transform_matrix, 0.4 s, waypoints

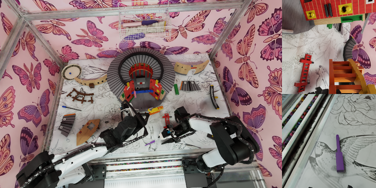R 137 -107 35, -30 79 -54, 95 32 -7, 35. L 247 -29 161, 59 -66 -46, 16 -46 87, 6. Camera 25 7 869, 44 -2 -90, -6 -100 -1
right matrix: -0.114 0.947 -0.302 0.137 0.527 0.315 0.789 -0.107 0.842 -0.069 -0.535 0.035; gripper: 0.035
left matrix: 0.789 0.160 0.593 0.247 0.591 -0.462 -0.662 -0.029 0.168 0.872 -0.459 0.161; gripper: 0.006

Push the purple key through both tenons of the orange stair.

right matrix: -0.160 0.949 -0.273 0.146 0.482 0.316 0.817 -0.101 0.862 -0.001 -0.508 0.040; gripper: 0.036
left matrix: 0.789 0.160 0.593 0.247 0.590 -0.463 -0.661 -0.029 0.169 0.872 -0.460 0.162; gripper: 0.000
